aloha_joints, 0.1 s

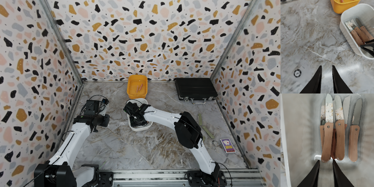R joints 54 130 106 -52 10 39, 320 75 42, 29 8 -95, 22 -97 -2, 32. L joints -3 68 48 -38 6 10, 298 269 139, 54 -15 -83, -26 -96 0, 26. Camera -126 67 871, 65 -1 -76, -1 -100 1
[-0.055, 1.182, 0.844, -0.660, 0.107, 0.173, 0.28, 0.935, 2.275, 1.847, -0.905, 0.179, 0.688, 0.34]

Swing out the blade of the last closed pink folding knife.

[-0.058, 1.183, 0.846, -0.662, 0.109, 0.176, 0.28, 0.930, 2.250, 1.817, -0.884, 0.159, 0.674, 0.34]
